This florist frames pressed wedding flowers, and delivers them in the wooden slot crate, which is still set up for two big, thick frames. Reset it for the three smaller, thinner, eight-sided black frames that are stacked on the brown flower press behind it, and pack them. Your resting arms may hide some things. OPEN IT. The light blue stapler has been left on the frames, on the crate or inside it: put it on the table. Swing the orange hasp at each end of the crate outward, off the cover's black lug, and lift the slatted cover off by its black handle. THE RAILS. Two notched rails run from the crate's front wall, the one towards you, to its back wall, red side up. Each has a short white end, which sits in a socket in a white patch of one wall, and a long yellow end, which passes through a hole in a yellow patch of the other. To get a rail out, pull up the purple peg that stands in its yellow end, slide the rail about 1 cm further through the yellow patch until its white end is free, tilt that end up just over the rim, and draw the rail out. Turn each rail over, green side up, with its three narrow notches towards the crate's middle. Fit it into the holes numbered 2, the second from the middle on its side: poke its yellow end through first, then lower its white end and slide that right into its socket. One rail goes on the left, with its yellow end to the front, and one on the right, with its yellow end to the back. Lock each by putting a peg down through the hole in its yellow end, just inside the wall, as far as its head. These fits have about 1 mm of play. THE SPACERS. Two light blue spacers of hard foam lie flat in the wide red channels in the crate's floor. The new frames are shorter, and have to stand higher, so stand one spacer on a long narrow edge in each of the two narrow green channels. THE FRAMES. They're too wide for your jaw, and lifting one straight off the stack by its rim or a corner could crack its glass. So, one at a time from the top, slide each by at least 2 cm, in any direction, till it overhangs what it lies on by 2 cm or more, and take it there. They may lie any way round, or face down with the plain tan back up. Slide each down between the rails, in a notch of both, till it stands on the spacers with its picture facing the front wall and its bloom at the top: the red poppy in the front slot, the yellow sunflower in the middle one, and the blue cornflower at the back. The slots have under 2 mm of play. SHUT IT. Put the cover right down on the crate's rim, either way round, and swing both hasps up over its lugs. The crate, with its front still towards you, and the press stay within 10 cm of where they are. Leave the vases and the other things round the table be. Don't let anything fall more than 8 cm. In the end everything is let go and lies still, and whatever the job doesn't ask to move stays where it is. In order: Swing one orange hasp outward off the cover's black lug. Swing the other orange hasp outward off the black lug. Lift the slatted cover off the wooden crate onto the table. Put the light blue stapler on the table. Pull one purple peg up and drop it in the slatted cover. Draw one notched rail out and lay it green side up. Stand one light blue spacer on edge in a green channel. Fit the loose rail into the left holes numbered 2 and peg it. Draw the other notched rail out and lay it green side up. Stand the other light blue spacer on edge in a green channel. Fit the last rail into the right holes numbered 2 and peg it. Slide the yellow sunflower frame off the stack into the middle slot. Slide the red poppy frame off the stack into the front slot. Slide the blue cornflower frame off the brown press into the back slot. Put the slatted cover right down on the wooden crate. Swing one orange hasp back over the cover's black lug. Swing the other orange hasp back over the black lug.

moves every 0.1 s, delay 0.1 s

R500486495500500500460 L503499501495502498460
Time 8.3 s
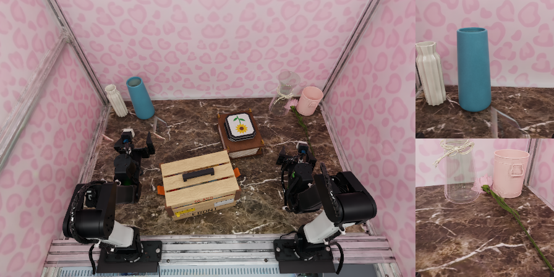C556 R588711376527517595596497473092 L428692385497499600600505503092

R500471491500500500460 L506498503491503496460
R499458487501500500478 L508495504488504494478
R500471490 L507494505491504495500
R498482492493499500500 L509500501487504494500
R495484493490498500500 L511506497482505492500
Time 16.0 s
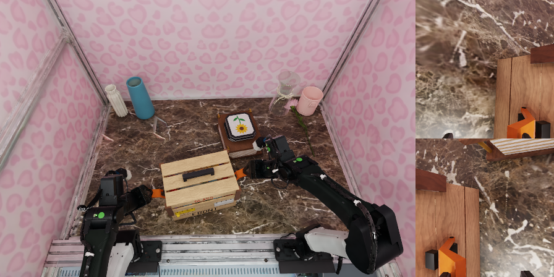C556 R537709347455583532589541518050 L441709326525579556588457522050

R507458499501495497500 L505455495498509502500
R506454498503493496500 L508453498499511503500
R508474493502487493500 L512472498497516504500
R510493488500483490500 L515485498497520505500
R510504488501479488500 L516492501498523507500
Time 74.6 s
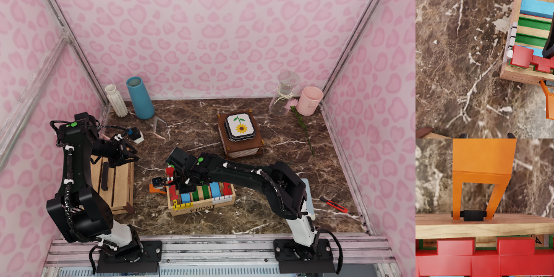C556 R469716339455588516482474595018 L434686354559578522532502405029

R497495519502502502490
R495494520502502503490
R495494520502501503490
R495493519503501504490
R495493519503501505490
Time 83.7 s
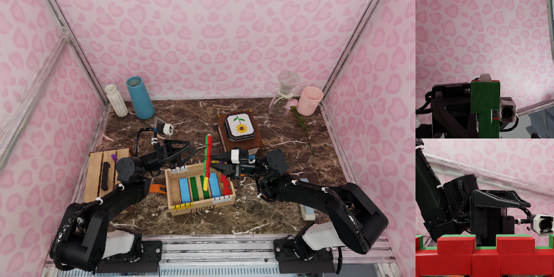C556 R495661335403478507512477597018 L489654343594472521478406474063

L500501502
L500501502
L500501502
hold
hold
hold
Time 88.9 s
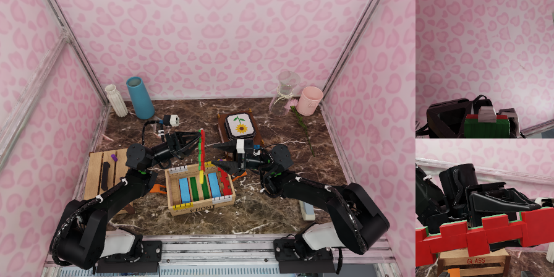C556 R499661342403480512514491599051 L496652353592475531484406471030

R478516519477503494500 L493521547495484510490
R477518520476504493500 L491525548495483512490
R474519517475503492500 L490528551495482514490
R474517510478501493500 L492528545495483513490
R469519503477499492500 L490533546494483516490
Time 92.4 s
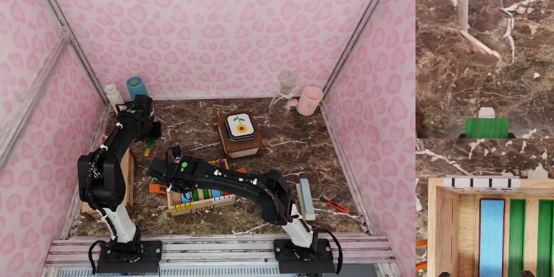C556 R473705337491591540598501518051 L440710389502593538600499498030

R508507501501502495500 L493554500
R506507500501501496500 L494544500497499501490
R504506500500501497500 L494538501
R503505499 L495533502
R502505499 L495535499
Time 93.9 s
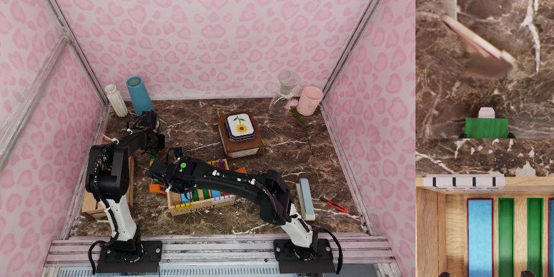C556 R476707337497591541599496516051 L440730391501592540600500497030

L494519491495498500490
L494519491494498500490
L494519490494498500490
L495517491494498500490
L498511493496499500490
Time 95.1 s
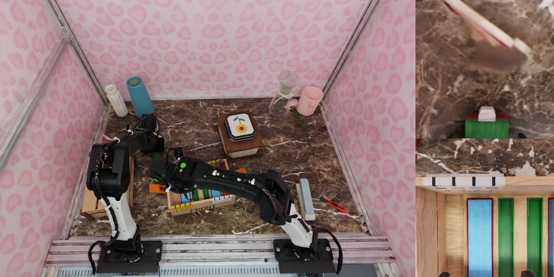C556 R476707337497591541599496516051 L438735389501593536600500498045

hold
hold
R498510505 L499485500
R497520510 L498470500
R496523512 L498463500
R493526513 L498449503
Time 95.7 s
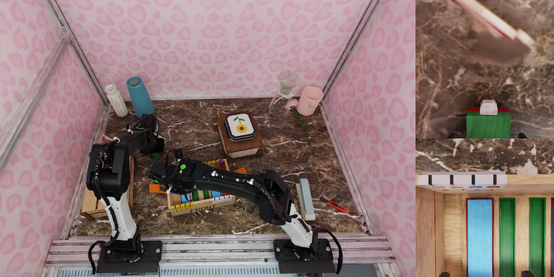C556 R476711337497591541599496516051 L438733388500594533600500498045

R492531517 L498440503503500500500
R494534516 L498443501
R494538516 L497443499
R493536515 L496447495
R493533514 L496450494
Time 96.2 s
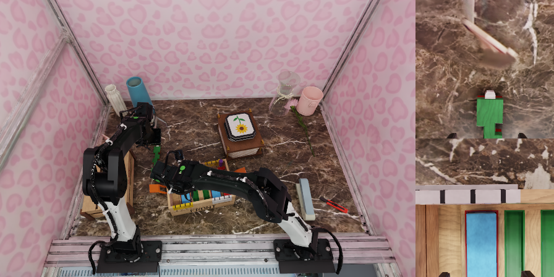C556 R474718341496591542599497516051 L437718390500594535600500499045

R495526510 L498460494
R496524509 L499464494
R496522508 L499466494
R497523508 L499465497
R499523508499500499500 L499466498
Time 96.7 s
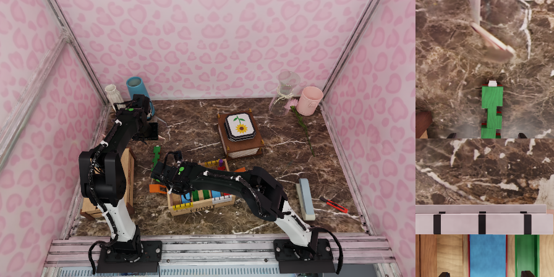C556 R472725344495590543599498516051 L436708389500594533600501499045

R500522507 L499469497
R500519506 L499471497
R499518507 L499472497503501499500
R500519507 L499471498503501499500
R501520507 L500471498504501499500
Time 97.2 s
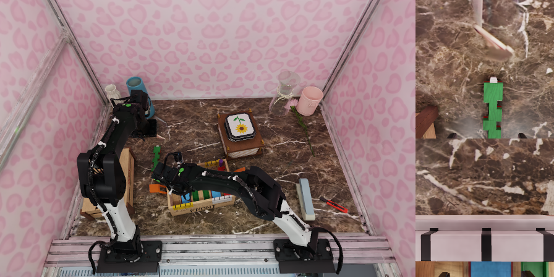C556 R471728346494590543599499516051 L436704389500595532600501499045

R502518506498499498500 L501473498504501499500
R502515504498499498500 L501477498504501499500
R502513503498499498500 L501479498504501499500
R501513503 L501478499504501499500
R502513503498500498500 L502478500504501499500
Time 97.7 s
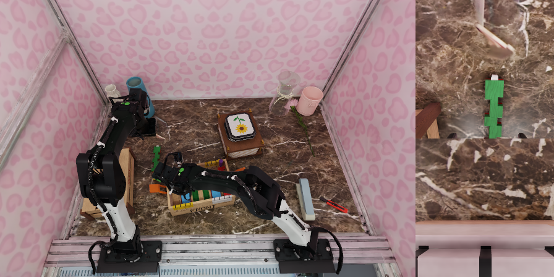C556 R471730346494590543599499516051 L436703389499595532600501499045

R502512503 L502478500505501499500
R501507502 L501481500504501499500
L501488499
R498498500 L501496500
R498498500 L501502500
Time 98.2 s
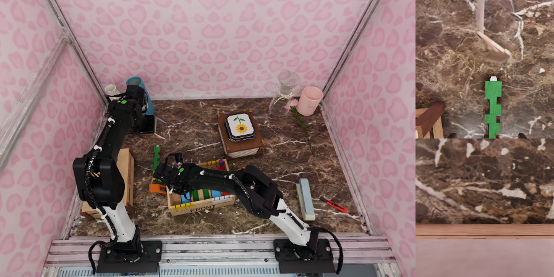C556 R472733347496591541599497516051 L436697389500593536600501499045

R498497500 L500504500
R498497500 L500503500
R499497500 L500503501
R498497500 L500503501
R499498500 L500503501
R499498500 L500503501
R499498500 L500503501
R499498500 L500503501
L500503501
L500502501
L500502501
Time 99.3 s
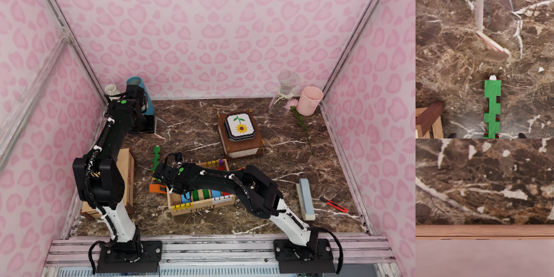C556 R472733347495591542599498516051 L436697389500593536600500498045

L500502501
hold
hold
hold
hold
R500500500500500499460
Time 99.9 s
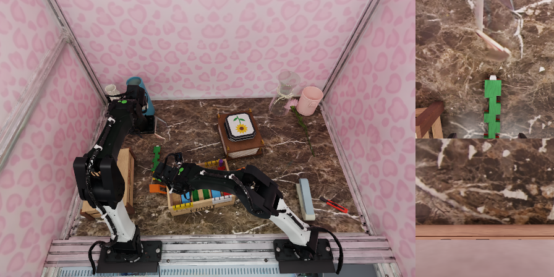C556 R472733347495591542599498516051 L436698389500594535600500498045

R500500500500500499460
R501500500500500499467
R501502500500500500467
R501502500500500500467
R501494500
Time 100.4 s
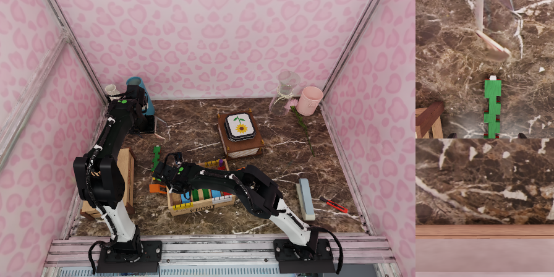C556 R472732347496591542599498516033 L436697389500594535600500498045

R501486499
R502472498
R503460497
R505450496
R507444495
R508451495
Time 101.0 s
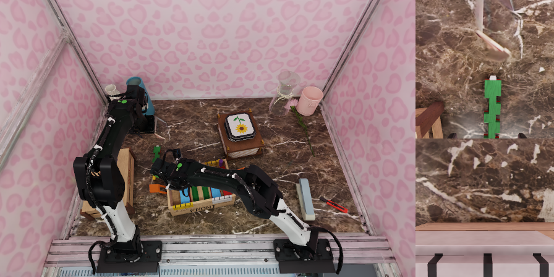C556 R471724347497591541599496516033 L436697389500594535600500498045

R511448498 L508496495504494500495
R514446500 L516491491508488499495
R512455500 L514492491508489499500
R515459510497501506490 L519485488511487498500
R521465521494502509490 L520481489514484497500
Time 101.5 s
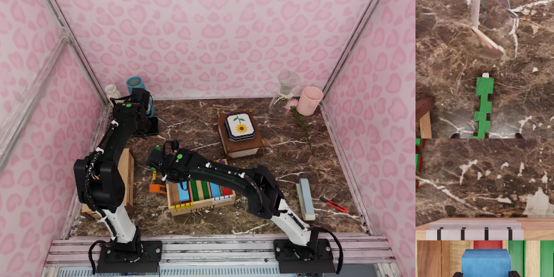C556 R471711347495591541599498516033 L440698387499593538600499505040

R519469523494502509490 L516484488512485498500
R519470528494501513490 L521484487513486496500
R516472527493498516490 L521485487514485495500
R512474524494496518490 L520488485513485495500
R509473524495493521490 L526485483515486493500
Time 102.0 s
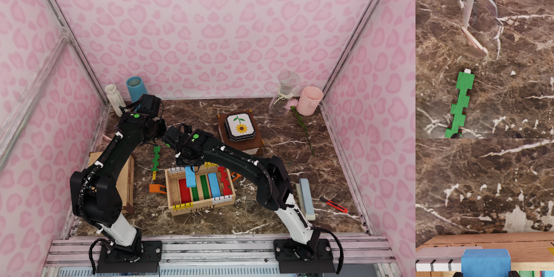C556 R480705360487594532599511509033 L450694381497587550598492520040

R508474525497492523490 L528484481516486491500
R503475519498491522490 L525486482515487491500
R500473515501490523490 L525486481515488490500
R497471512503488524490 L525486480515488488500
R497471509504488523490 L525489479514489488500
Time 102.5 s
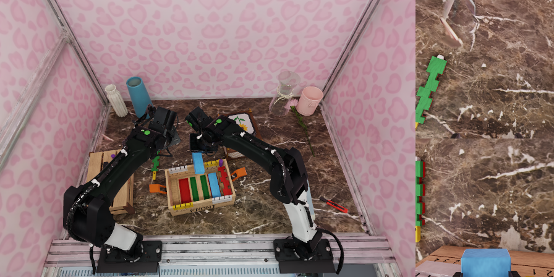C556 R486703369467591525595531511033 L463690374501579562593478528040

R495468508506487524490 L526488477513491487500
R495467506507486524490 L526488476513491486500
R494468503508486523490 L525489475512492486500
R493467500509485523490 L524490472511493484500
R492466497510484523490 L523490471511493483500
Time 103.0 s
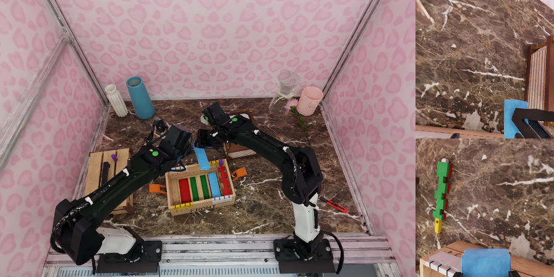C556 R488700372447582522585549521033 L477688363510570571587459528040

R492466495511484522490 L521491472510494483500
R492466493511484521490 L519491474509495484500
R492467492511485519490 L515493477507495485500
R493468492511487517490 L511494480506496487500
R494469492510488515490 L508495483505496489500
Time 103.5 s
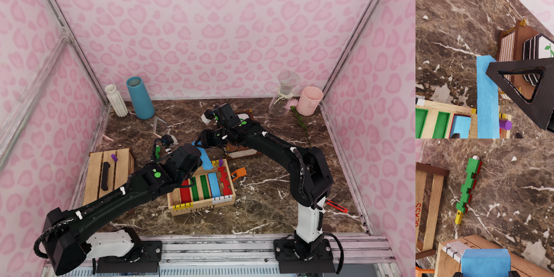C556 R487698371433572517573560533033 L486686353521563575579443525040

R495471493510490514490 L505496486505496491500
R496472494509491512490 L503497489504497493500
R497473492509491512490 L499498494504497495500
R497473490509490513490 L497498497503497497500
R497473488510490513490 L496498498503497498500
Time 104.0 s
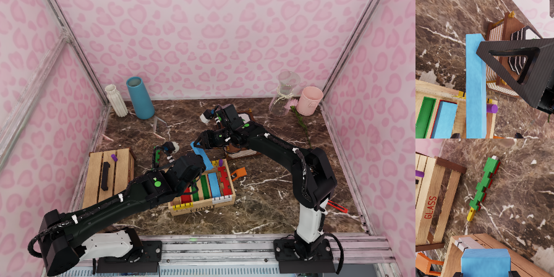C556 R486696369425565514564565542033 L490685349526559577572436525040

R497473487510489514490 L496499498503498499500
R497472488510489514490 L496499498503498499500
R497472490509490513490 L496499498503498500500
R498473493509493511490 L496499498
R498475494508494509490 L497499499
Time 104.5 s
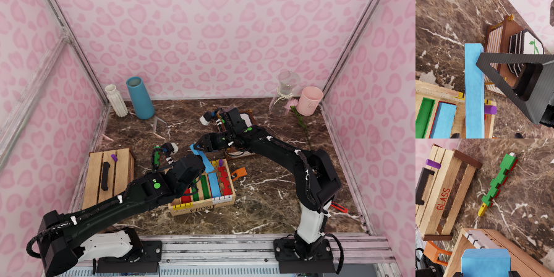C556 R486694366419558511555568548033 L490684348525557578572435524040

R499477494507495507490
R500478495506496507490
R500478495506496507490
R500481496505497506490
R500487498504498504490
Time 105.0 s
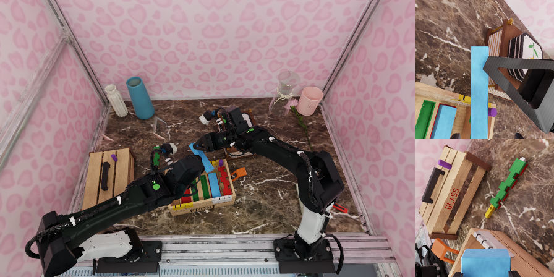C556 R485691365417554511551568552033 L489684348524556579571434525040

R500496500
R500503500
R500505500
R500504500
R500503501
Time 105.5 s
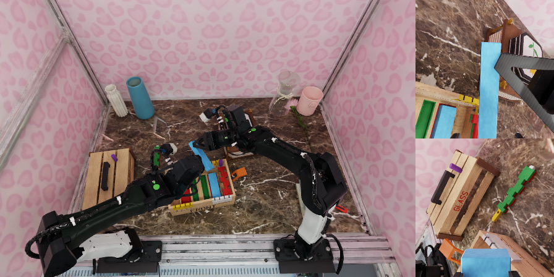C556 R485688365415551511548568555033 L489684348524556579571434525040

R500503501
R500503501
R500503501
R500503501
R500503501
R500502501
R500502501
R500502501
R500502501
R500502501
R500502500
R500502501
R500502501
L503505507
R500502500 L505509512
L506510513501501501500
L505511514
L505508514
L505505514
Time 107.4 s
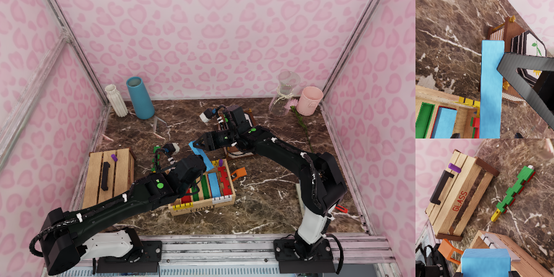C556 R485688365415551511548568555033 L490688351524556579572435524040

L504503512
L503504510
L503505511
L503507512
L503507512
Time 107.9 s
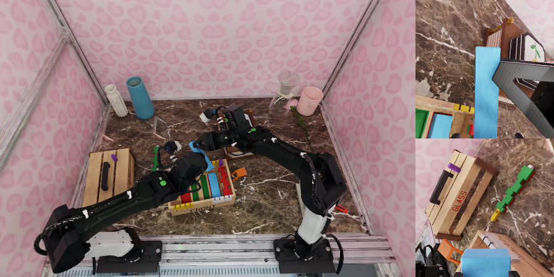C556 R485688365415551511548568555033 L492689354525556579572435523040

L502505509
L501503507
L501502506
L500502505
L500503505
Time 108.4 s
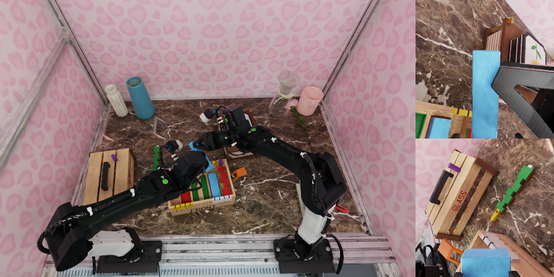C556 R485688365415551511548568555033 L492690355525555579572434523040

L500503505
L500502504
L500501502
hold
L500499501500500500460
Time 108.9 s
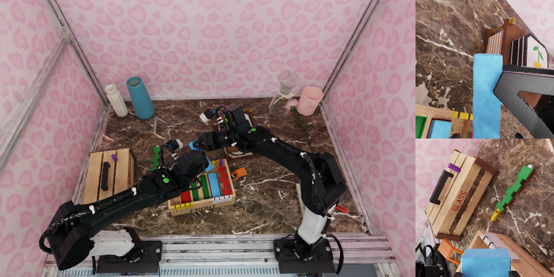C556 R485688365415551511548568555033 L492690356525556579572435523040

L500500500500500500460
L500500500500500500483
L500499500500500500483
L500499500500500500483
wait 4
R500500500500500500522
R500500500500500500522
R500500500500500500520
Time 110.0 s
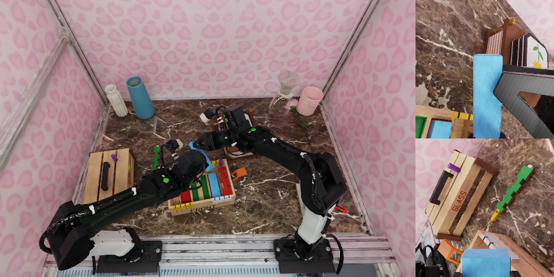C556 R485688365415551511548568555044 L492690356525556579572435523018

hold
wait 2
R514494499501500499500
R528488498502499498500
R533485497503499498500
R538483495508496496500 L500503497496502506490
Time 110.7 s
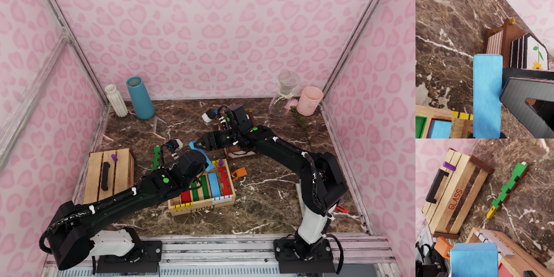C556 R491689367417554512552567553054 L492690356525556579572435523018

R538485491513493493500 L500507494491505512490
R538492489516490489500 L500510490487507516490
R539498489518488486500 L497512487485509518490
R540500488519487485500 L493516483484510520490
R541500488520486484500 L490518480483510521490
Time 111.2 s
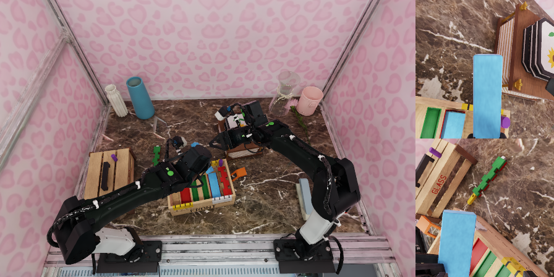C556 R505689366423562514554552566054 L493693354520569569583451524018

R542498487520485484500 L488518478482510521490
R542498485520484483500 L486518477481510521490
R542499482518482483500 L484517475480510521490
R542499480517481483500 L483517474480510521490
R542500478516480484500 L481517472479509521490
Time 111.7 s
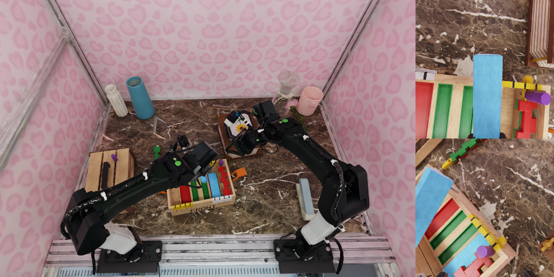C556 R519691363432572515550530581054 L490697348511584553594474522018

R542500476515479484500 L479517471479509520490
R541500472513477485500 L482523475483507516490
R540502469511476484500 L484528480487506512490
R539504466509475485500 L489534486492503507490
R538505464507475486500 L491541490495502505490
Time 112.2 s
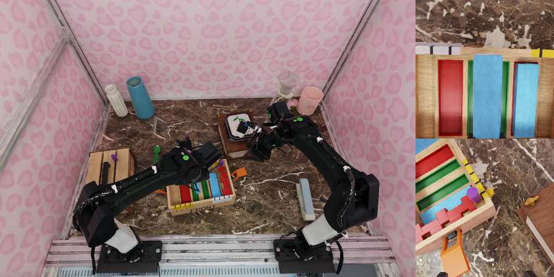C556 R536692357444582513530506595054 L485705340499594535599496515018

R528504470505481490500 L495532494497501503490
R525504469503482491500 L500527499499500500490
R522503470502482492500 L502524501
R523503471501483493500 L500526500
R518501475501487494500 L498522499500500500490
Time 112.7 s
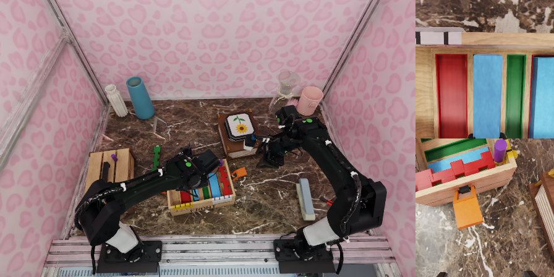C556 R546694351451587507510497599054 L484715339498594533599497514018

R512500480500491496500 L499519499
R507499484499494498500 L499517499
R505498487498496499500 L498516499
R504498488 L497517498
R504498488 L496516497
